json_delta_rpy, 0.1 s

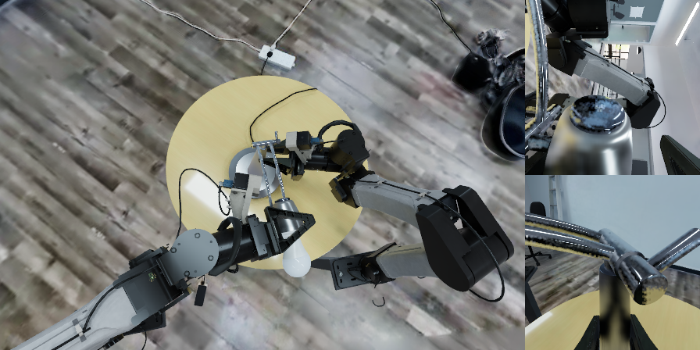R 308 -72 184, 24 97 -3, 97 -24 3, 27. L 126 -87 313, 12 -99 -9, 5 -9 99, 92. Camera 97 21 775, 26 -13 -96, -18 -98 8

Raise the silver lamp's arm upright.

{"right": {"grip": 0.00}, "left": {"position": {"x": 2.0, "y": -1.5, "z": -1.9}, "rotation": {"roll": 1.4, "pitch": 0.5, "yaw": 0.5}}}
